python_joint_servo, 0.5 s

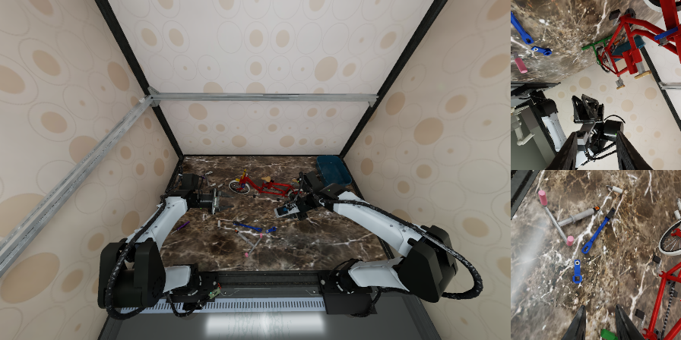R joints 31 82 61 -44 -31 -77, 235 -66 160, 3 62 -78, 91 31 29, 29. L joints 0 78 50 -38 63 -86, 275 157 192, 19 -89 -41, 89 -1 45, 36. Camera -55 63 793, 65 -1 -76, -1 -100 1
right.servo_j([0.540, 1.439, 1.057, -0.774, -0.535, -1.346])
right.gripper.move(0.029)
left.servo_j([0.006, 1.369, 0.876, -0.656, 1.108, -1.509])
left.gripper.move(0.036)

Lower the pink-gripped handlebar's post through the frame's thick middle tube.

right.servo_j([0.783, 1.394, 0.788, -0.343, -0.412, -1.370])
right.gripper.move(0.028)
left.gripper.move(0.037)
